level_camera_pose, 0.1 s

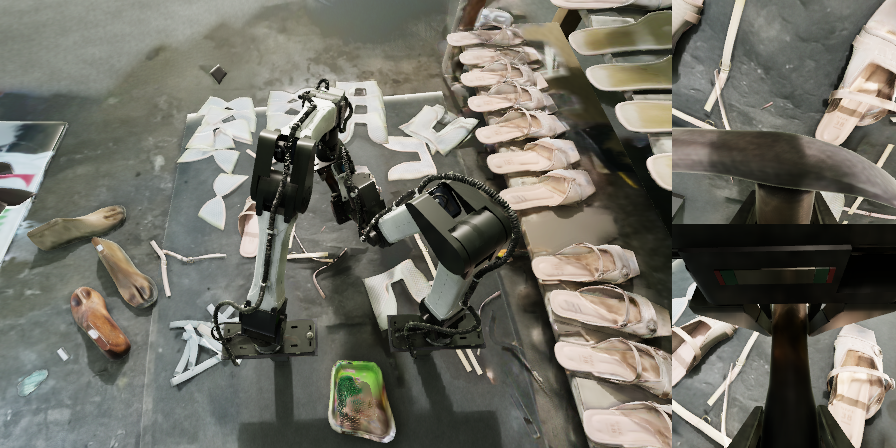R 9 823 526, -38 58 72, 89 1 46, 34. L -24 828 593, 0 100 -1, 89 1 46, 30. Camera 1056, 0 88 47, 100 0 0
R502706382462558572589501546034 L494707398500600499589501546030

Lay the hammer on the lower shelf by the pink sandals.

R503706381463559572589500546000 L494707398500600499589501546060
